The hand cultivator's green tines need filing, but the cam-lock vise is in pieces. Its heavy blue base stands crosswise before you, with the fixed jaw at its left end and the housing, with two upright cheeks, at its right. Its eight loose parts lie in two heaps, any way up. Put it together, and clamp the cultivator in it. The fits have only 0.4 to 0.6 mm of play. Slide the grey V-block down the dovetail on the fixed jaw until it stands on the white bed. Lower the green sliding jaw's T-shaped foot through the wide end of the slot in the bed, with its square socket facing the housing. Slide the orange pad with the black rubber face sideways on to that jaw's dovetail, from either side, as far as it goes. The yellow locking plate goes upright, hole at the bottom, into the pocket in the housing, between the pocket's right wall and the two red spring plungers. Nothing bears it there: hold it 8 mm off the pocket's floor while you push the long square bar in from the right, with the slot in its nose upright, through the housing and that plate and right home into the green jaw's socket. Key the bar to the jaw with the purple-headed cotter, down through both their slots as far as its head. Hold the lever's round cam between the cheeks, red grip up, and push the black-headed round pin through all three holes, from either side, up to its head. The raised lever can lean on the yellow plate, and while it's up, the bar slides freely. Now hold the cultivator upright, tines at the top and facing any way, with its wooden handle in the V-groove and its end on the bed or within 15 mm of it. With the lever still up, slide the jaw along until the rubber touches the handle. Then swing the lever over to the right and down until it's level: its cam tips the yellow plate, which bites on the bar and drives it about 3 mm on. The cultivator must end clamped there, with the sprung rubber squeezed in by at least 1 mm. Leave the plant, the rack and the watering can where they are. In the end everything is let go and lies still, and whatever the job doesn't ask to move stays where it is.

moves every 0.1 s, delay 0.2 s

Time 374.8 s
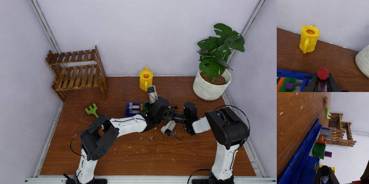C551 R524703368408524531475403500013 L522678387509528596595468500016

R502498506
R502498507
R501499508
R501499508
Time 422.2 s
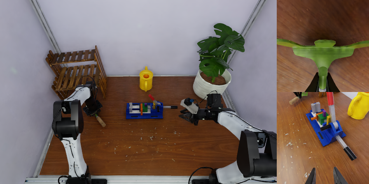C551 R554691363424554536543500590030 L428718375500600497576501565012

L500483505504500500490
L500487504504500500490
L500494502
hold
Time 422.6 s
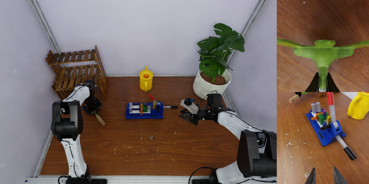C551 R554691363424554536543500590030 L428714376500600500576500565012

L500503499
L500504498
L500504499
L501504499
L501503499
L501503499
L501503499
L501503499
L501503499
L500503499
L500502500
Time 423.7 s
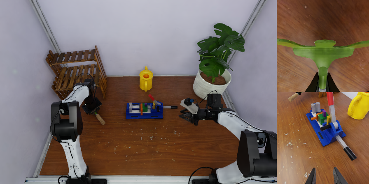C551 R554691363424554536543500590030 L428713377500600502576499565012

hold
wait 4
L503499501501502499490
L505498501503503499490
L510494502507507498490
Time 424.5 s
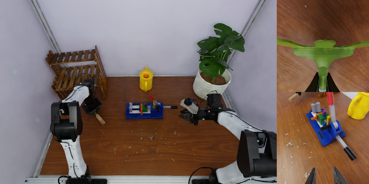C551 R554691363424554536543500590030 L428713376500600502576499565012

L515489504512511497490
L520479508518515496490
L525472514523517495490
L528470517526519494490
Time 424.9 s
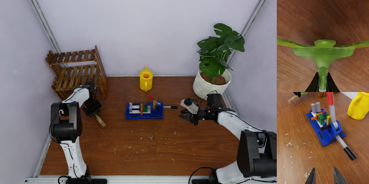C551 R554691363424554536543500590030 L430715374503600505579495561012

L528472519526520494490
L528473519526520494490
L528473520526520494490
L530472519527520494490
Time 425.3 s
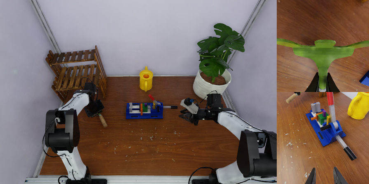C551 R554691363424554536543500590030 L437709375510597524587480545012

L530470520528520494490
L531468520528521494490
L531466521529521494490
L531465520529521494490
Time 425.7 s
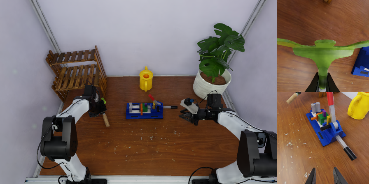C551 R554691363424554536543500590030 L443706377520591537591469527012

L532465519530521494490
L532463519530521494490
L533462519531522493490
L533460519531522493490
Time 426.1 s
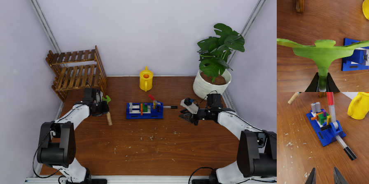C551 R554691363424554536543500590030 L451702379534579551592460502012

L533459518531522493490
L534458516532522493490
L535456515532522493490
L535455513533522493490
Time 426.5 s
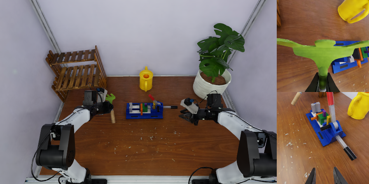C551 R554691363424554536543500590030 L457698381546568558588456481012

L534454513533522493490
L534456512533522493490
L533459511532522494490
L534463509531523494490
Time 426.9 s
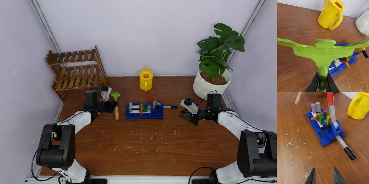C551 R554691363424554536543500590030 L466690384562548562579458454012

L534466506530523494490
L533465505531522494490
L533463504531522494490
L532461503532522493490
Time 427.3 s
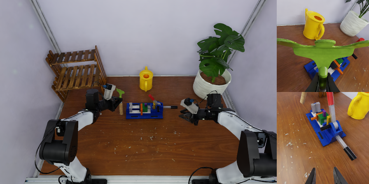C551 R554691363424554536543500590030 L473686386573534559568464436012

L532459504533522493490
L531457504533522493490
L531456503534521494490
L526462500530518495490
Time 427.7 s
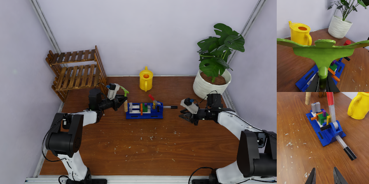C551 R554691363424554536543500590030 L480682387585518550553474420012

L524464500528515495490
L523465500527512496490
L521467499524510496490
L517475496518508497490
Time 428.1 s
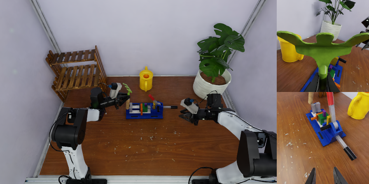C551 R554691363424554536543500590030 L485680388591508540541483410012

L509483497513505498490
L505487500510503499490
L504487500508503499490
L504488500508503499490
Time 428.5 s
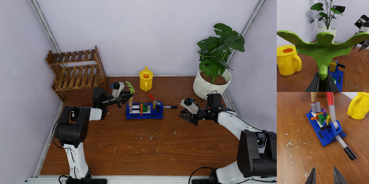C551 R554691363424554536543500590030 L489676388593502535535494407012

L504488500507502499490
L504488501507502499490
L504490501506502499490
L503493500505502499490
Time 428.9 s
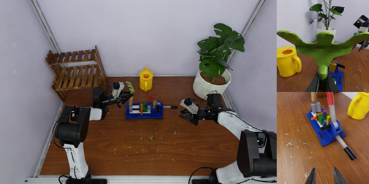C551 R554691363424554536543500590030 L489675388594501535535495406012

L502497499
hold
hold
hold
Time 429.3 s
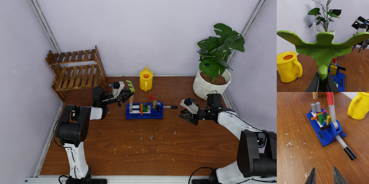C551 R554691363424554536543500590030 L489672388594498533533501406012

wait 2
L501503500
L502505499
L503510498
L504515498
L503519497500499499490
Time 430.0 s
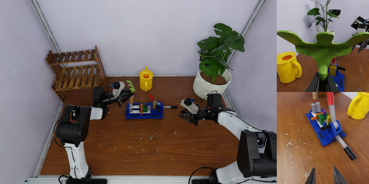C551 R554691363424554536543500590030 L490673387595498532532501405012

L502523497
L500523497
L499521499
L498517499
